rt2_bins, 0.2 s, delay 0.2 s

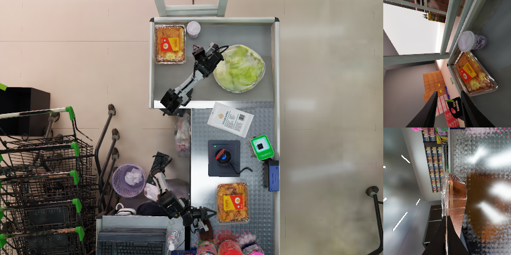R 421 -347 79, 93 36 -9, -10 0 -100, 2. L -27 527 187, -68 59 -44, 37 -25 -89, 41. Camera 159 61 1976, -3 2 -100, 94 35 -2

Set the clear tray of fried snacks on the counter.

0 128 128 128 128 128 128 255 128 128 128 128 128 127 140
